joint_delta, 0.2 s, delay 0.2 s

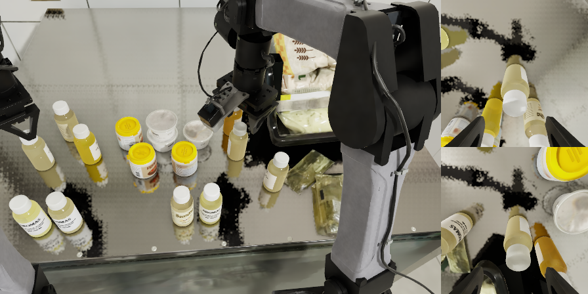R joints 19 113 99 -77 1 -111, 350 -105 123, -2 -1 -100, 76 65 -2, 66. L joints 15 111 96 -75 1 -112, 353 326 125, -1 0 -100, 80 60 -1, 65. Camera -98 16 580, 63 -12 -77, -11 -99 6

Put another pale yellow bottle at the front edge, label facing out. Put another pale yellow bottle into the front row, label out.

R500505461551502499501 L503499445555500502501
